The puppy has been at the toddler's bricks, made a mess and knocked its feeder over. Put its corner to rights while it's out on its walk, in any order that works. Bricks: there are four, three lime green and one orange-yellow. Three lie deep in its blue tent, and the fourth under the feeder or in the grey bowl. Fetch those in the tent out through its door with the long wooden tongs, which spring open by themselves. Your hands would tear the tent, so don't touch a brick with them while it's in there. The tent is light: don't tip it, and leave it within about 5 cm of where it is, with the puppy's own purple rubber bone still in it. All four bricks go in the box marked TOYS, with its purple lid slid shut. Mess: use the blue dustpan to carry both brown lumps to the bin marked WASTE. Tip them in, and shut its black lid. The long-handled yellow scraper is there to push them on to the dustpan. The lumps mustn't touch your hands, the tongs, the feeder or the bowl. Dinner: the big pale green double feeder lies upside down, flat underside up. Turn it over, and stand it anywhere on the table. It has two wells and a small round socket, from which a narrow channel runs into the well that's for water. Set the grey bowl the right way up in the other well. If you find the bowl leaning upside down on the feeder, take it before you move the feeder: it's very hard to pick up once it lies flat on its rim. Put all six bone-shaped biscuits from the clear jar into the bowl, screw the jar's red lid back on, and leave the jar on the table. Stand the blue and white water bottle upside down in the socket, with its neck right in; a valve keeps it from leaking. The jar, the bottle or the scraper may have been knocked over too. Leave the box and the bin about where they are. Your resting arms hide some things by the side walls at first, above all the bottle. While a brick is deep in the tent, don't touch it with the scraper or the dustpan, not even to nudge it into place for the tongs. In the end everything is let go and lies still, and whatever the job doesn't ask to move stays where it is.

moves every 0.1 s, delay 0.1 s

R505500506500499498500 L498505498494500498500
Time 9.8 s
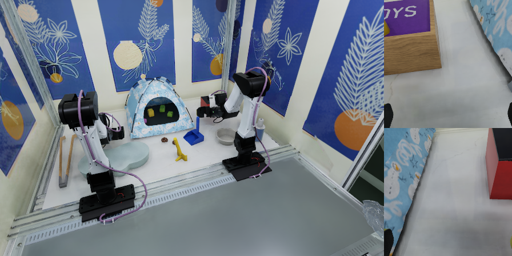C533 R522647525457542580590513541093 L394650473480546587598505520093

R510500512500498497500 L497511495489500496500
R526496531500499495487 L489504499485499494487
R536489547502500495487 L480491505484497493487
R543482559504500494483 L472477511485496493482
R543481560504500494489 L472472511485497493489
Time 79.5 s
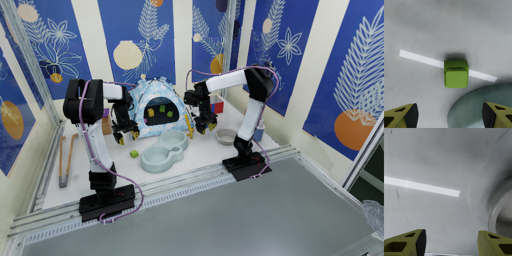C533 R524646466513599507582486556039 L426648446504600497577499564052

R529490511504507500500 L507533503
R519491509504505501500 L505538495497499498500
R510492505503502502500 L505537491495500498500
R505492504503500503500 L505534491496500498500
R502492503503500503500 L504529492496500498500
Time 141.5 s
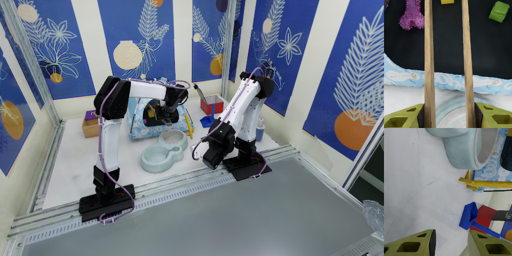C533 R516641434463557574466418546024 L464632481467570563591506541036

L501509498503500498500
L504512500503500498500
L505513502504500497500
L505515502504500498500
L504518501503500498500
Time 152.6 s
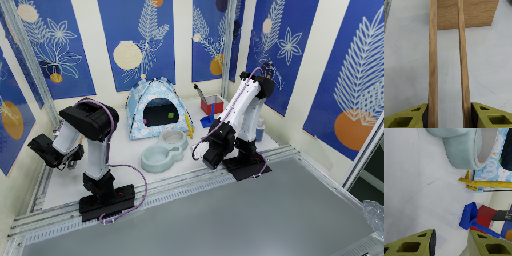C533 R516641434463557574466418546024 L369646432483545588598499519031

L502496501
L501498500
hold
hold
hold
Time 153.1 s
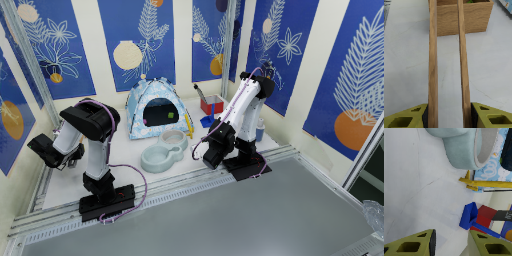C533 R516641434463557574466418546024 L370644432485542589599500517031

hold
hold
hold
hold
L498502500500499501490
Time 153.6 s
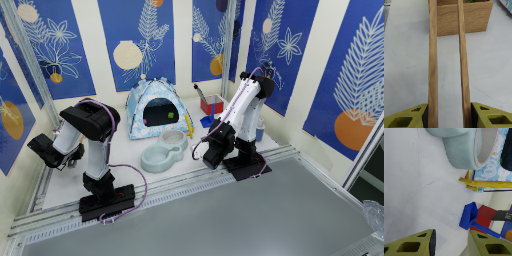C533 R516641434463557574466418546024 L370644432485542589599500516031

L496503501500499502490
L495509502
L494515502500499503490
L496523502
L497526502
L496523503500499503490
L495521504500498504490
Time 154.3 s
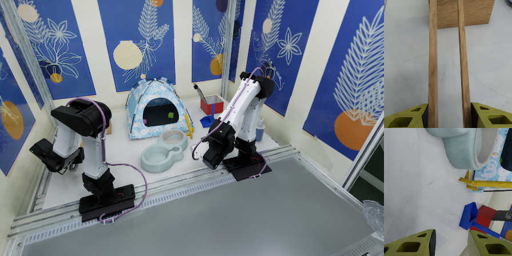C533 R516641434463557574466418546024 L370651432485543589599500516031

L495518506500498504490
L496516507500498502490
L497513507
L498512505499499501490
L500511503499499500490
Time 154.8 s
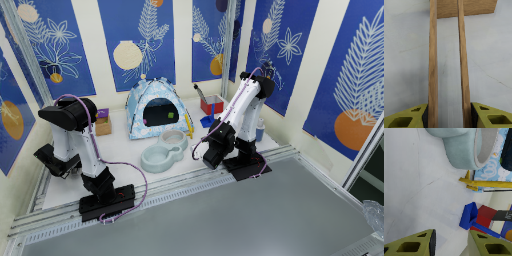C533 R516641434463557574466418546024 L369657434485543589599501517031

L502510503
L502508502
L503507502
L503506501
L503507501
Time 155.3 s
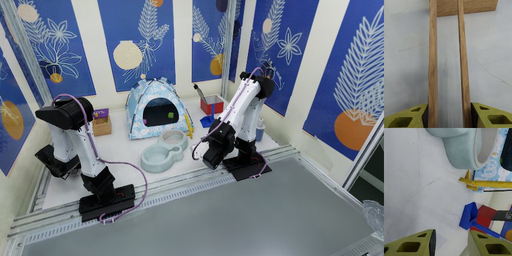C533 R516641434463557574466418546024 L368658434484543589599502517031

L503507501499499498514
L503507501499499498500
L502506501
L501505500498498498490
L501504499498498498490
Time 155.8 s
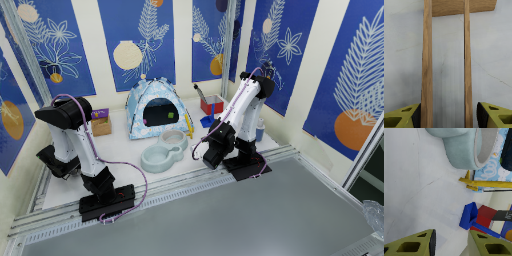C533 R516641434463557574466418546024 L369659435484543589599501517041

L501503499499499498494
L501503498
L501503498
L501503498
L501503498499499498507
L501503499
L501503499
L501503498
L501503498
L501503499
L502503499
L502503499
L501503499
L501503499
L501503499
L501503499
L501503499
L501502499
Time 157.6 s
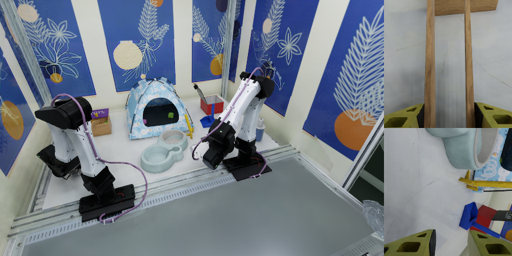C533 R516641434463557574466418546024 L369659435484543589598501517036

L501502499
L501502499
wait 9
L502498500501501500500
L502494500503501501500
L505492498505501500500
L507490496507501498500
L509486494505501496500
L510482494503501495500
L508473496501501497500
L504466498501502499500
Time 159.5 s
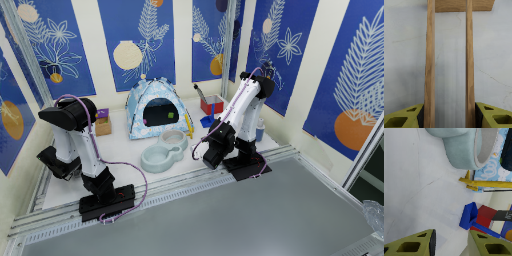C533 R516641434463557574466418546024 L372658432485544588598493520036

L497458501501503504500
L489452503502503508500
L484450506504504512500
L483451507505504514500
L483456507506504515500
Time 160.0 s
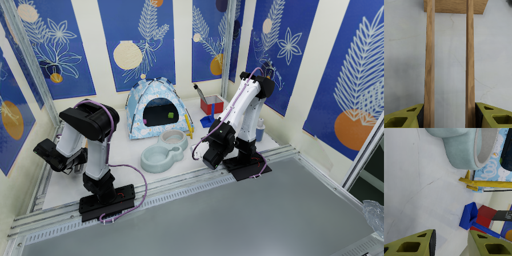C533 R516641434463557574466418546024 L375651430488550586597487521036

L482457508507504517500
L482460509508505517500
L481461509508505518500
L481461509509505518500
L481461510509504518500
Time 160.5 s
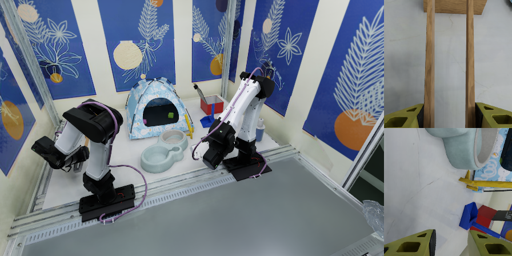C533 R516641434463557574466418546024 L375650430488552585597486522036

L481461510509504518500
L481461510509504518500
L483464510509504517500
L488473508508504513500
L493483506506504509500
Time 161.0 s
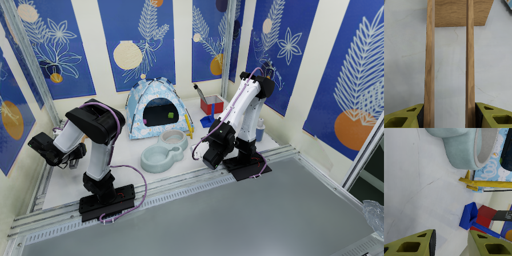C533 R516641434463557574466418546024 L372644431485547587598494520036

L495489504504502506500
L496493503502501504500
L497497501
hold
hold
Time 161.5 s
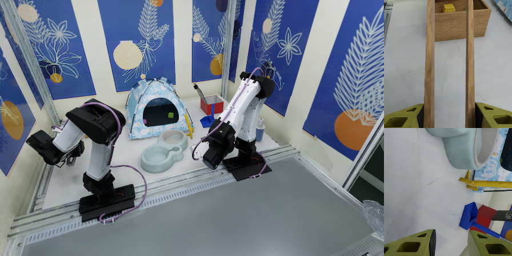C533 R516641434463557574466418546024 L370640432485542589599500517036

hold
hold
L504497502498498496500
L509492504496497492500
L516473511495497492500
L523460517494498491500
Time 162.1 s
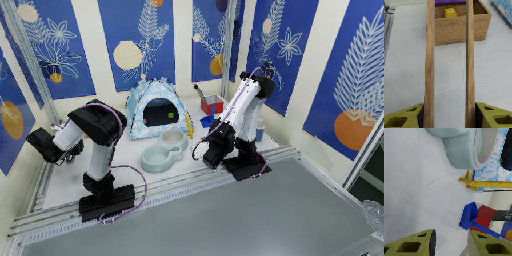C533 R516641434463557574466418546024 L370636433484542589598501517036

L526451520494498491500
L526450520493497491500
L524456518492496490500
L522459517492496491500
L517468512492496493500
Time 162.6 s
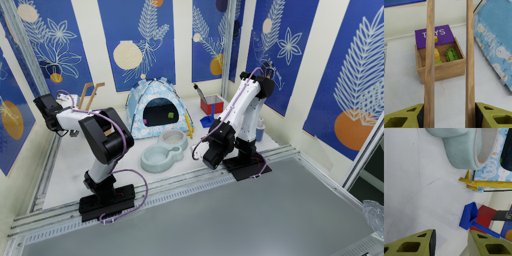C533 R516641434463557574466418546024 L380608446490540591599504509036

L513475510493496494500
L507489506493496494500
L503498505493496495500
L500508501493495495500
L498511499494495495500
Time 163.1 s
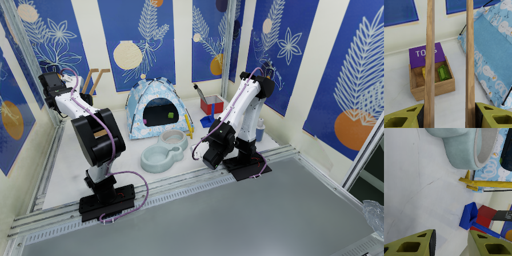C533 R516641434463557574466418546024 L386594451492540591600505506036

L497511498495495496500
L497510498495495496500
L497510498496496497500
L497509499496496497500
L497508499497497497500
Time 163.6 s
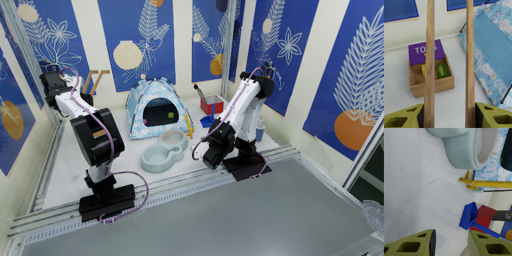C533 R516641434463557574466418546024 L386595451492542590600503508036

L498507500497498498500
L499504500
hold
hold
hold
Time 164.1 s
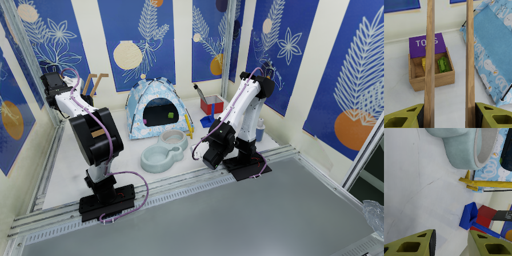C533 R516641434463557574466418546024 L385597450490545588599501511036

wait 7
L509496501501501499500
L517492501502502498500
L536482503504505498500
L550472502506507499500
L559465501508509500500
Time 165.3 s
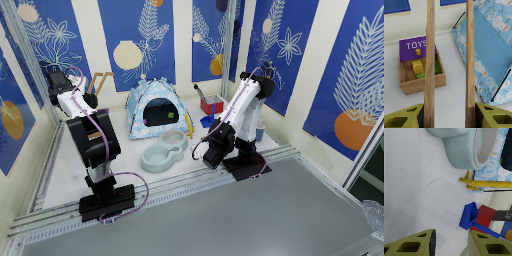C533 R516641434463557574466418546024 L393595452496544590600499505036

L558465500507508500500
L551475495504506499500
L546483491501504499500
L537492484498502500500
L532495479496501501500
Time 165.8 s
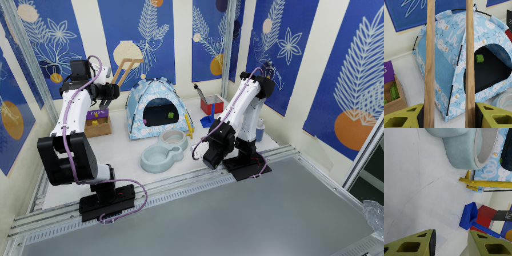C533 R516641434463557574466418546024 L420583453515537591599500483036

L525498474495499502500
L522502470494497502500
L516506468493495502500
L511509468492493502500
L505511471492490502500
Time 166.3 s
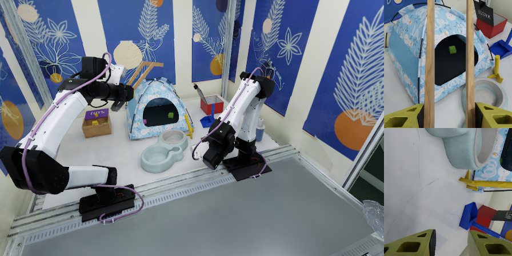C533 R516641434463557574466418546024 L438582442525543587596501472036

L503513473492488502500
L500517475492487502500
L497518477493485502500
L493521479493484502500
L493523481493484502500
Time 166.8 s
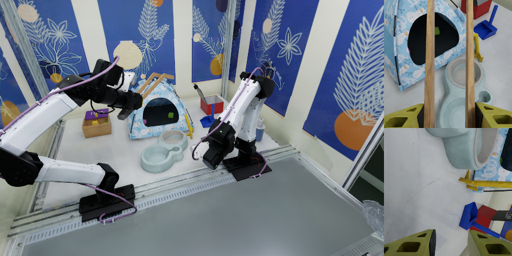C533 R516641434463557574466418546024 L448585430528552581595499468036

L493527485492483503500
L495531487492484503500
L495533488492485504500
L495536489492487504500
L491543494492488506500
